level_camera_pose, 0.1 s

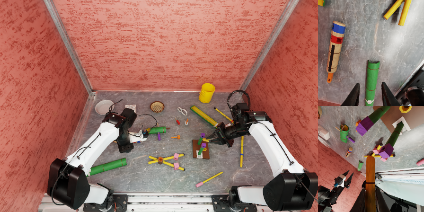R 247 677 348, -66 75 6, 49 49 -72, 13. L -152 746 336, 2 100 2, 38 1 -93, 33. Camera 883, 1 77 63, 100 -1 0
R562669337434575506549549428013 L462686334502600502538501407033

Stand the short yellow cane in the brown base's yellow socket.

R563669336433574506541544420000 L462686334502600502538501407034
